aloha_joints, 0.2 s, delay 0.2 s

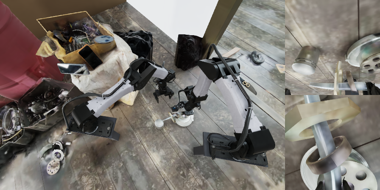R joints 22 168 66 11 -16 -87, 245 -158 128, -12 26 -96, 94 33 -3, 20. L joints -39 182 132 -49 21 -66, 311 -20 172, -34 -18 -93, 48 -88 -1, 91. Camera -78 11 1001, 44 14 -89, 17 -98 -7
[-0.682, 3.183, 2.303, -0.862, 0.369, -1.156, 0.99, 0.384, 2.937, 1.155, 0.186, -0.279, -1.525, 0.22]

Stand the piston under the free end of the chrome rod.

[-0.682, 3.183, 2.303, -0.862, 0.369, -1.156, 1.00, 0.394, 2.949, 1.168, 0.195, -0.280, -1.520, 0.00]
